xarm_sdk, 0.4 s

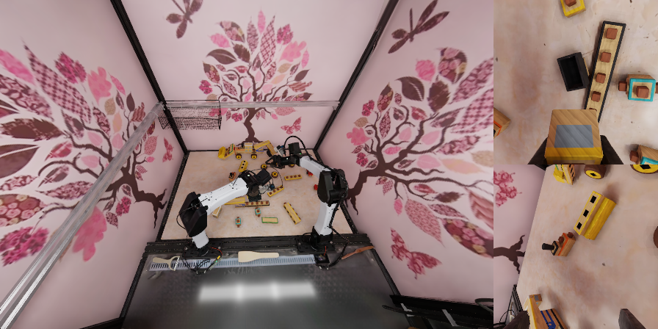R 454 -100 162, 25 83 -50, 30 -55 -78, 68. L 240 21 147, 30 -11 -95, -94 -18 -28, 31. Camera -140 80 871, 64 -3 -77, -4 -100 0
right.set_servo_cartesian([453.8, -100.4, 162.4, -122.6, -22.7, -2.9])
right.set_gripper_position(620)
left.set_servo_cartesian([240.1, 20.5, 147.2, -163.6, -8.9, -82.0])
left.set_gripper_position(284)

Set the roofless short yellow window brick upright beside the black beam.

right.set_servo_cartesian([453.6, -100.2, 162.7, -122.6, -22.8, -2.9])
right.set_gripper_position(618)
left.set_servo_cartesian([146.8, 23.5, 96.6, -174.0, 10.1, -107.8])
left.set_gripper_position(2)
